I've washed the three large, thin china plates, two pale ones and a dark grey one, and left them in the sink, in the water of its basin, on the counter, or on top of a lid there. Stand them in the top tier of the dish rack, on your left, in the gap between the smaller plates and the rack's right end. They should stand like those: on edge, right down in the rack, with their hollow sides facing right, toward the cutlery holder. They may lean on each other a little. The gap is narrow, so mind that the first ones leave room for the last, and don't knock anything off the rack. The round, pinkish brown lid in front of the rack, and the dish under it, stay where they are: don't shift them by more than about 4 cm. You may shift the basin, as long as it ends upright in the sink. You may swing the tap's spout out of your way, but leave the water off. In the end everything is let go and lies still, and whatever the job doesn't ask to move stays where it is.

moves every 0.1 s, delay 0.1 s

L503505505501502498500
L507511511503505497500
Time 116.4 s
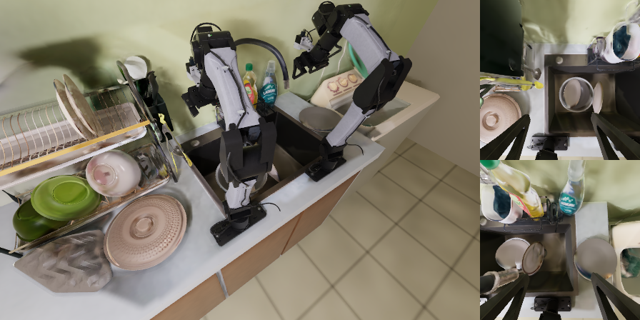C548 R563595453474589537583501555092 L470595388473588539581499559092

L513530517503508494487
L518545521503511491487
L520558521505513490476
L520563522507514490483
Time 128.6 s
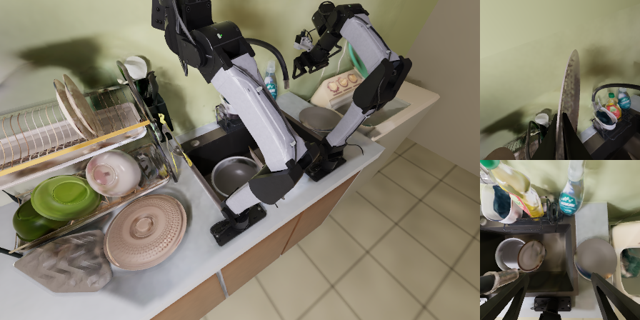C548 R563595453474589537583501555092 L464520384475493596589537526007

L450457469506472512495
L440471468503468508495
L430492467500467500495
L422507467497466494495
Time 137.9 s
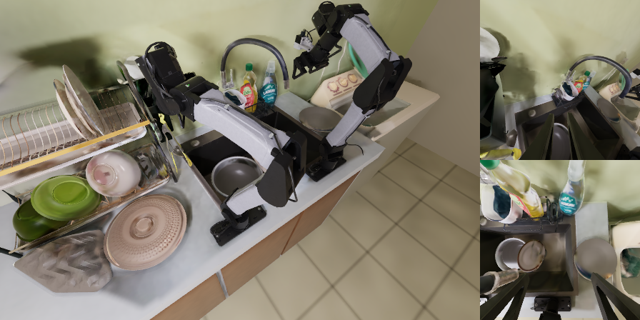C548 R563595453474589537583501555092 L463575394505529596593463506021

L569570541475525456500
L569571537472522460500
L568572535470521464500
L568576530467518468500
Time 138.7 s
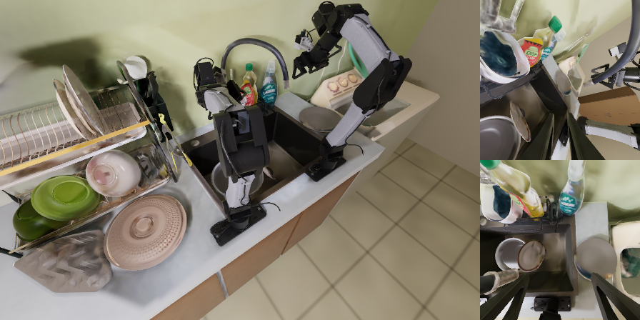C548 R563595453474589537583501555092 L505602423564535569560422484021

L563585517464507485500
L561587515465504489500
L560590514465501491500
L560591513467499494500
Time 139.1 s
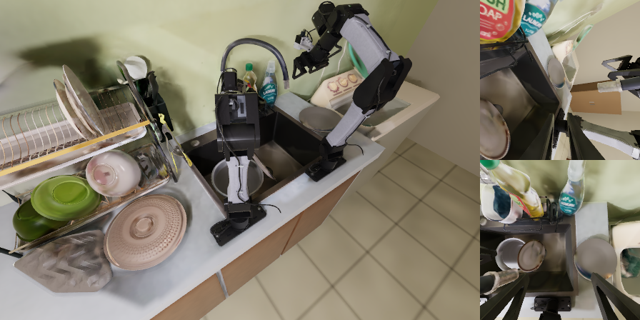C548 R563595453474589537583501555092 L527618433576537553549413490021

L559591513468497495500
L557590513469494497500
L556587514471492498500
L550577515475490499500
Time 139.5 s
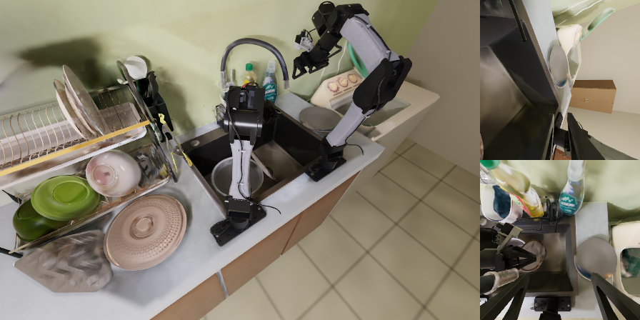C548 R563595453474589537583501555092 L547637439580540545543410504021

L544569515478489499500
L541559516482487498500
L540553518484487498500
L540548517486487497500
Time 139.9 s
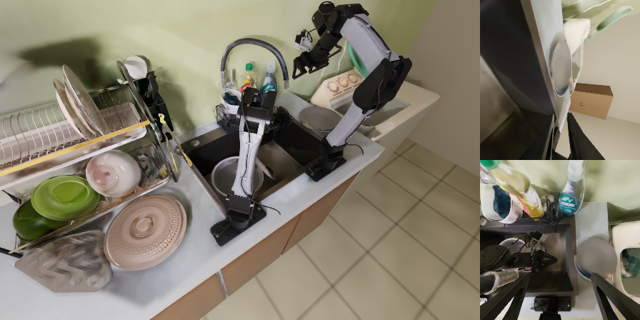C548 R563595453474589537583501555092 L564648446580538546537408512021

L540545515487488497500
L530543508488491499500
L522542503488494500500
L509544499486495503500
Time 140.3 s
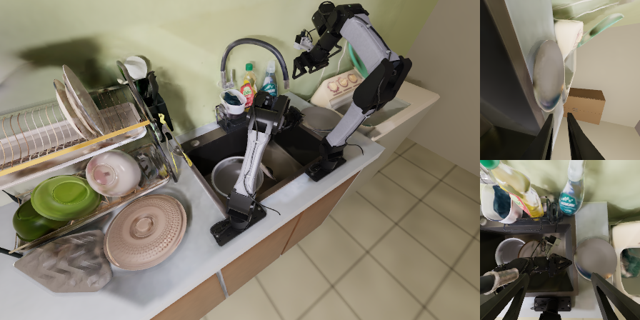C548 R563595453474589537583501555092 L578648452580529552529405510021

L502546497485496505500
L497551495484496506500
L496554493483497507500
L496555493482497507500
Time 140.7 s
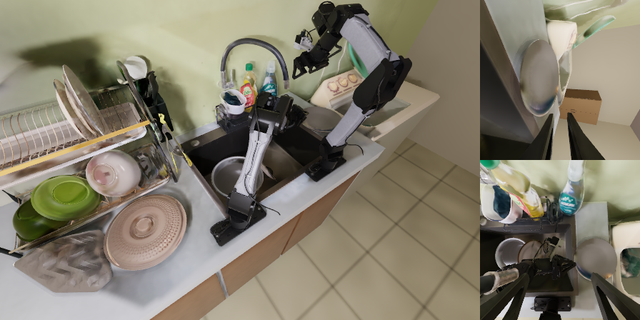C548 R563595453474589537583501555092 L581645453580525554525404508021

L497556492482498508500
L496552492483498508500
L496542492485499507500
L496527493489499505500
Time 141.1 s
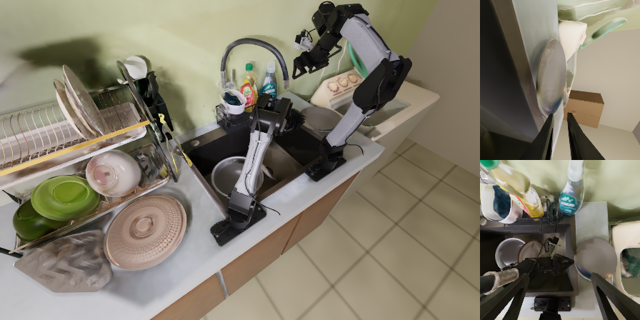C548 R563595453474589537583501555092 L580653453578531554527405515021

L498517494492500504500
L499513495494500503500
L499510495495500502500
L500506496497500501500
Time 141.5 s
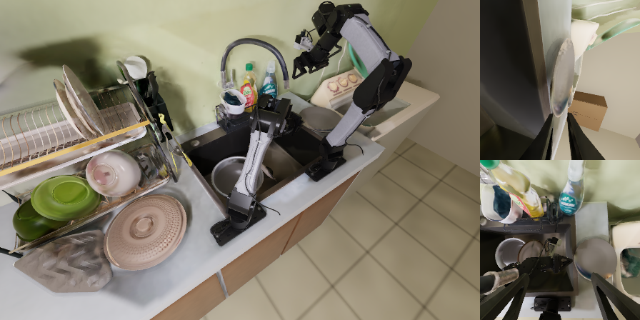C548 R563595453474589537583501555092 L579658452577537552530407521021

L501503497
L501502498
hold
hold
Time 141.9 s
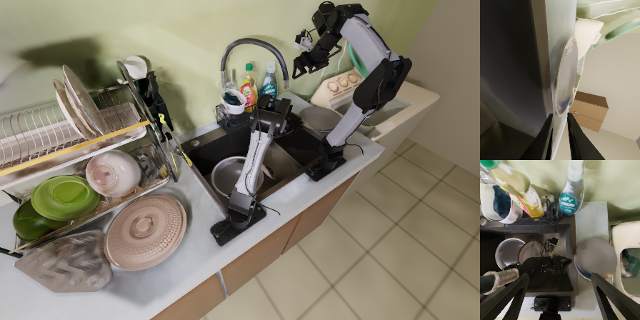C548 R563595453474589537583501555092 L579659452577538552531408523021

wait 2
L501503502
L504507503499499500500
L511512508
L518514512499499501500
L522510514
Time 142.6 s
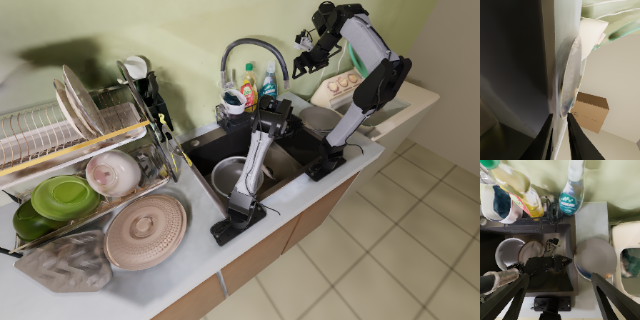C548 R563595453474589537583501555092 L581662452576539551531408525021

L522507514
L517502512501500500500
L512499510501501499500
L505499506
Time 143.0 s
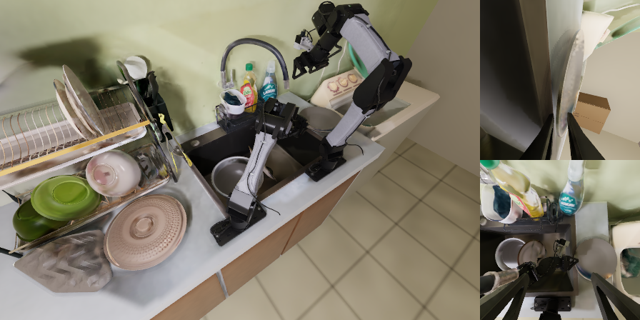C548 R563595453474589537583501555092 L588664456577539551531408523021

L502499503
hold
hold
hold
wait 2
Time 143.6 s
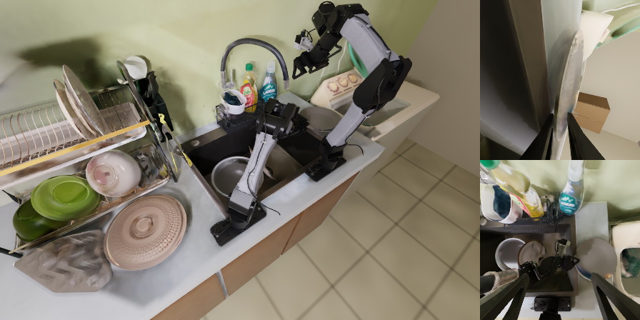C548 R563595453474589537583501555092 L589664457577539551531408523021

hold
hold
hold
hold
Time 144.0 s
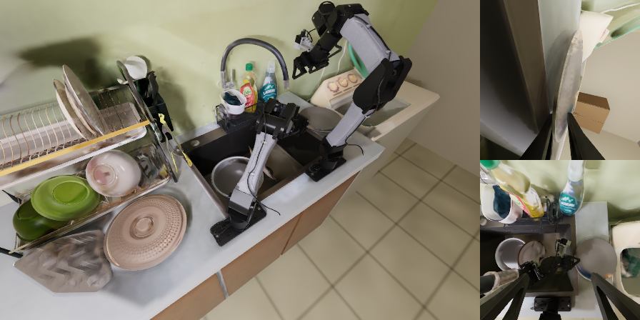C548 R563595453474589537583501555092 L589664457577539551531408523021

hold
hold
hold
L500499500501500500478
L500499500501500500478
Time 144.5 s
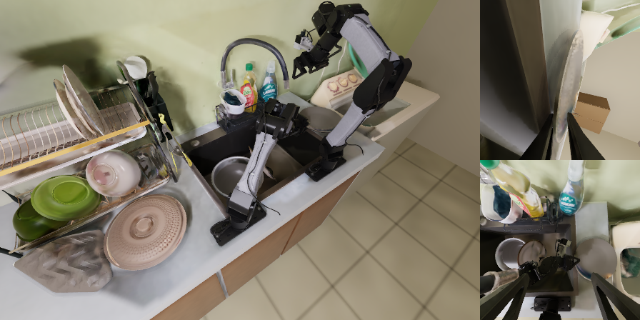C548 R563595453474589537583501555092 L589664457577539551531408524015

L501498501501500500493
L500500500500500500493
L500500501500500501494
hold
L497498497
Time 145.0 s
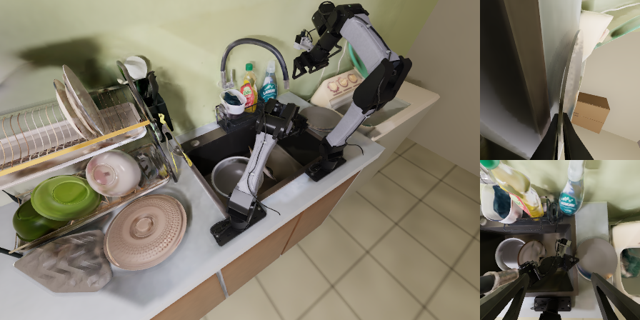C548 R563595453474589537583501555092 L589664457577538551531408523007

L494496492
L490496484
L485495477
L481494471
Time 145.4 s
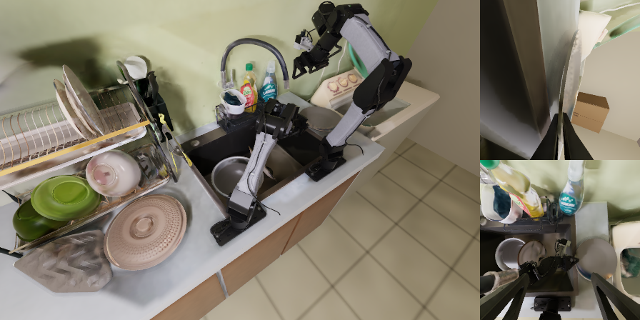C548 R563595453474589537583501555092 L588664456577537552530407522007

L481494470
L481497469
L481499470
L484501475
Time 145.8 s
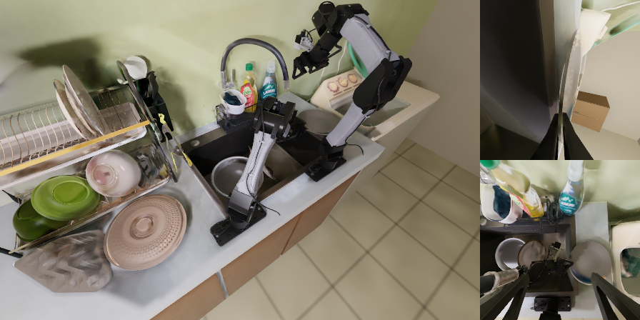C548 R563595453474589537583501555092 L584663448577538552531407522007

L486502480
L490502486499500501534
L491501488498500501534
L493497491499500501524
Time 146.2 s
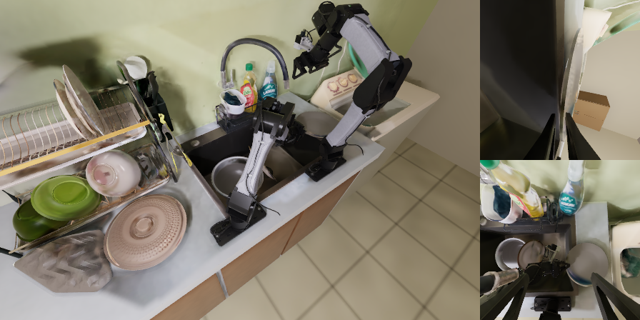C548 R563595453474589537583501555092 L582665444577539551531408523028

L495491495
L495489496
L495489496
L496488497
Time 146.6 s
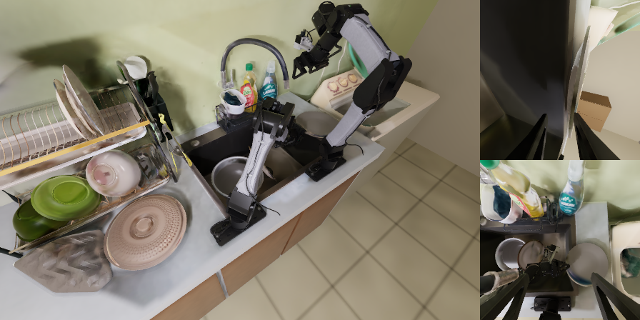C548 R563595453474589537583501555092 L581667443576540550532409525040

L498489506506500500500
L499494514510499502500
L500502522512498503500
L503505529514497504500
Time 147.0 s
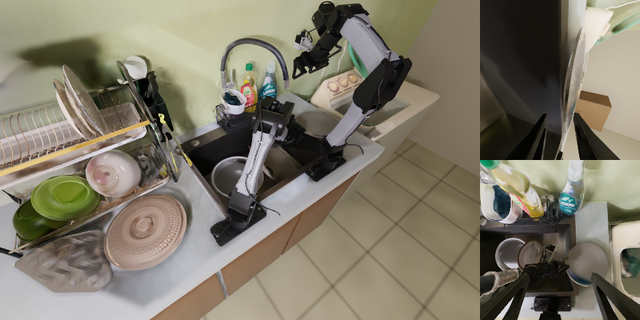C548 R563595453474589537583501555092 L581665443576539551533408522040

L504507530512497503500
L503514524508497503500
L501516515505498502500
L500514511503498502500
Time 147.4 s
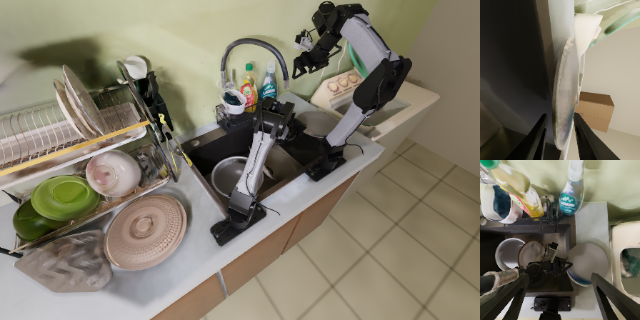C548 R563595453474589537583501555092 L582664448575536555534407514040

L500512510503498501500
L500510510503498501500
L500510510503498501500
L500510510503498501500
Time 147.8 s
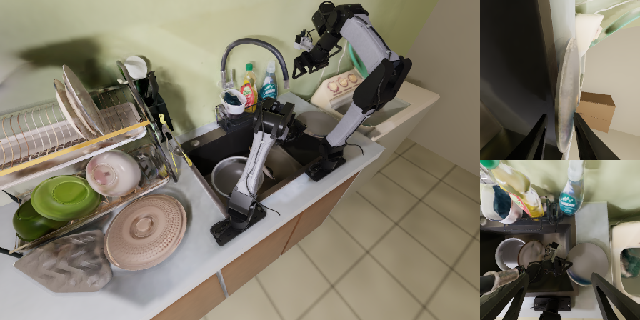C548 R563595453474589537583501555092 L582664449575536555535407514040

L499510507
L498506504
L499501503
L500497502
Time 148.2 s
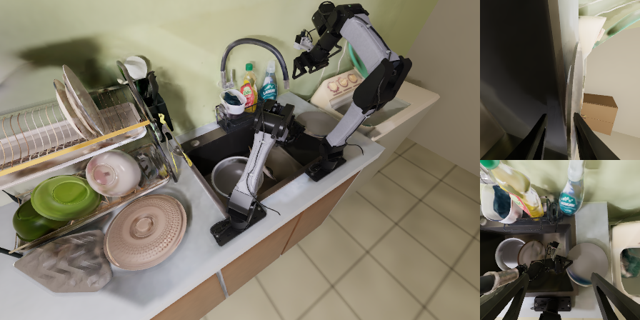C548 R563595453474589537583501555092 L582667450574536557536407513040

L501498501
hold
hold
hold
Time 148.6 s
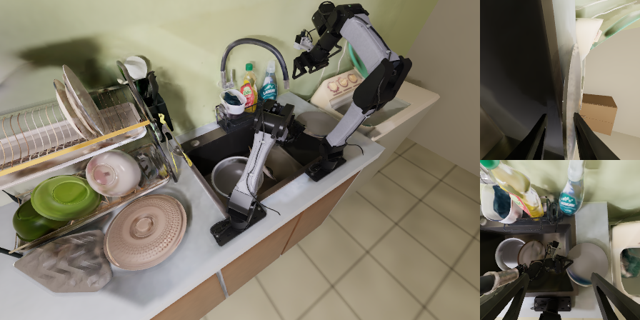C548 R563595453474589537583501555092 L582667451574535558535407512040

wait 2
L499500503500496500500
L497498506500491500500
L499496508500487501489
L502495507500485501489
L506494504500485500491
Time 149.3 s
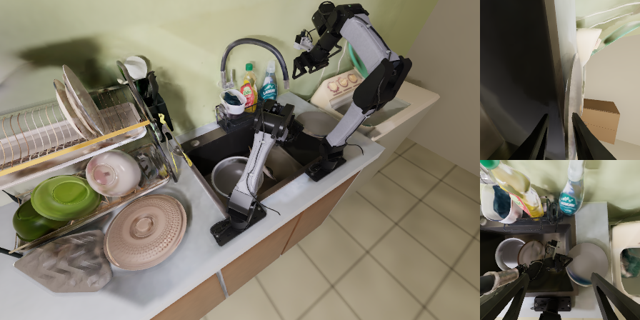C548 R563595453474589537583501555092 L579667454568536564536408513033

L511493501500486500500
L511492499500491499500
L510491499501494498500
L506492500500497498500
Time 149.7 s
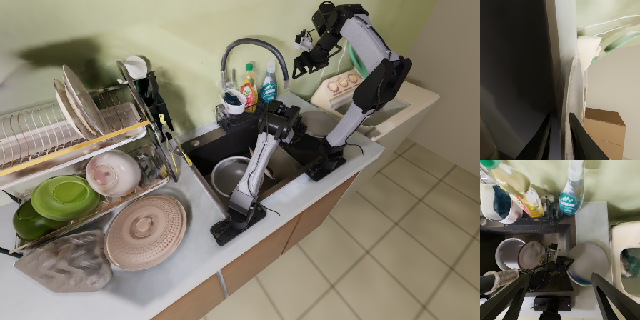C548 R563595453474589537583501555092 L583667453561537571537408516027

L504493500500498498500
L503493500
L503494499
L503494499
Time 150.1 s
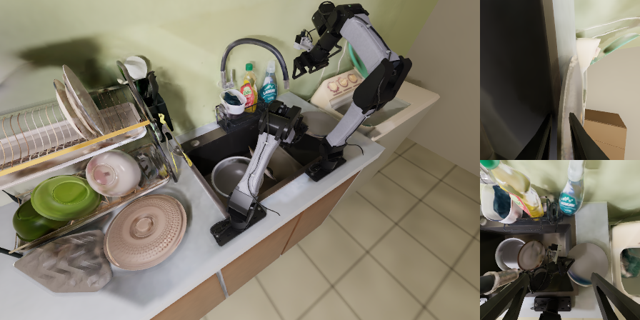C548 R563595453474589537583501555092 L583666454559536572537408516027

L503494499
L504494498
L504494498
L503495499
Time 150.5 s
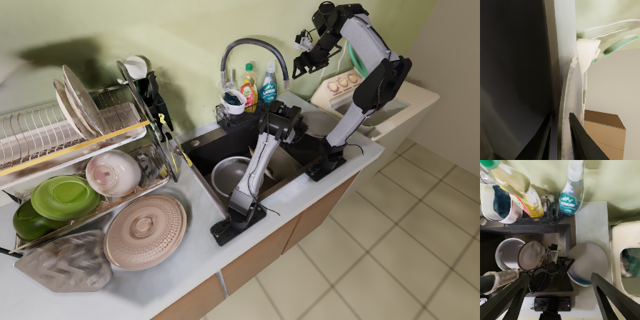C548 R563595453474589537583501555092 L583666454559536572536408517027

L501495500
L500495501
L500495501
L500495501
L499495501
L499495501
L500496501
L500496500
L500496500
L500496501
L500496500
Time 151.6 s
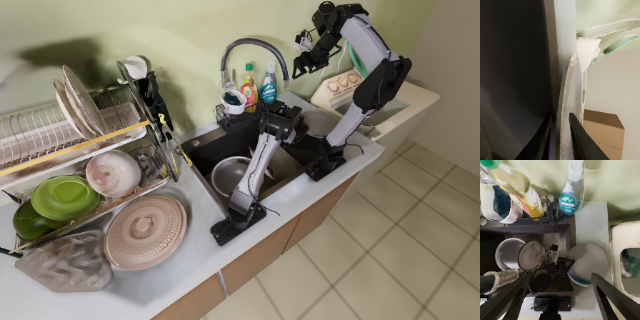C548 R563595453474589537583501555092 L584666453559536572535408517027

L500498500
hold
hold
hold
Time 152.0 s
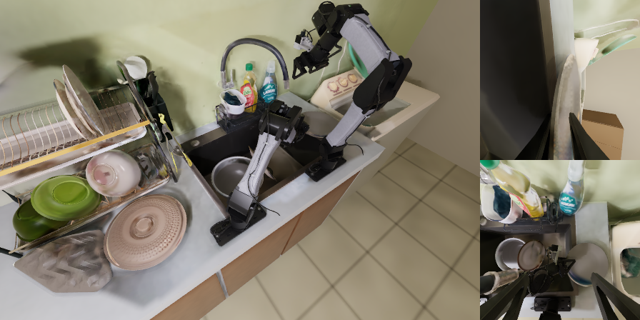C548 R563595453474589537583501555092 L584665453559536572535408517027

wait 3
L500501500500500500473
L500501500500500500473
L502496501502501499490
L501505499499500500495
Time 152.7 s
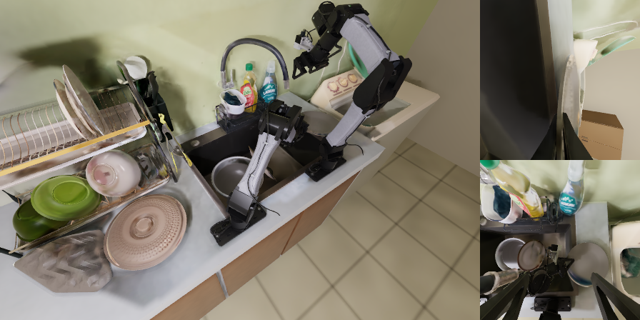C548 R563595453474589537583501555092 L583664454559536572535408517007

L501503499500500500495
L501503499500500500495
L503484502503500497495
L505466504505501495495
L507439506508501492495
L508412508512501489495
L505407503508499490495
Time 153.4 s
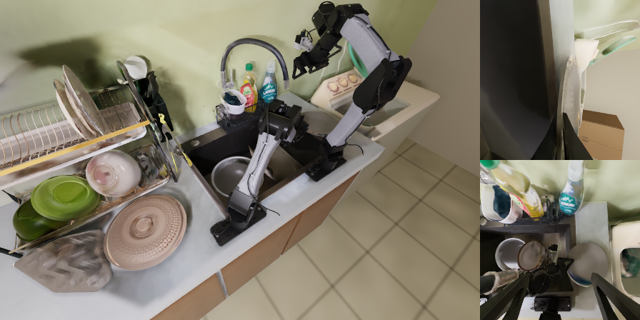C548 R563595453474589537583501555092 L583664453559537572536408518007

L503406500505498491495
L492412485497495494495
L481425470488491498495
L464438459483489501495
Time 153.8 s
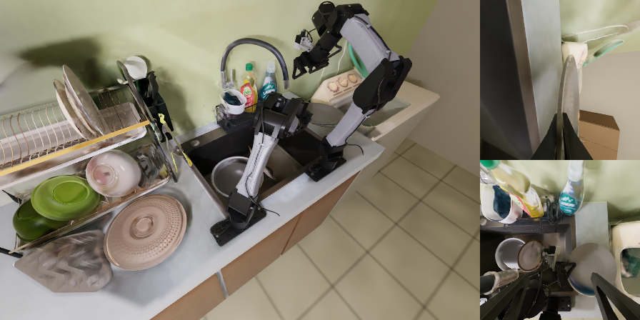C548 R563595453474589537583501555092 L582646451557539572535409521007

L449452452480487504495
L437465454482488508495
L432474457483490512495
L425475463487493515495
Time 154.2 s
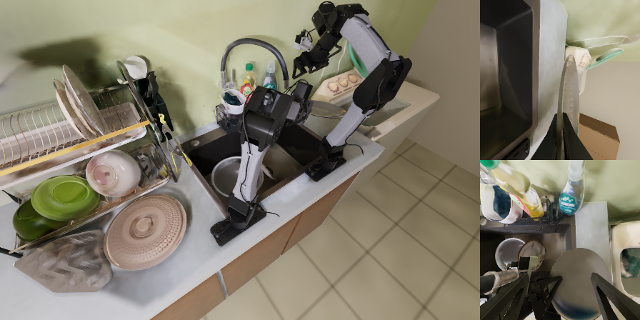C548 R563595453474589537583501555092 L571629437549554569537416539007

L422472467491495517495
L424465468496500519495
L429459468499505519495
L434451470502509519495
